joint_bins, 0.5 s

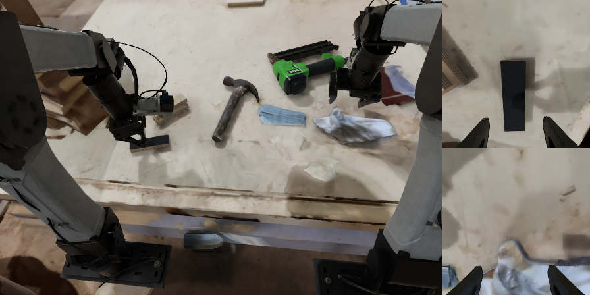R joints -1 123 94 -53 1 7, 442 -261 45, 15 -3 -99, -14 -99 1, 72. L joints 9 98 63 -55 10 83, 290 266 56, 2 -16 -99, -96 -28 2, 58. Camera -83 1 560, 56 10 -82, 10 -99 -5

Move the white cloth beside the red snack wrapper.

128 128 128 128 128 128 200 128 128 128 128 128 128 162
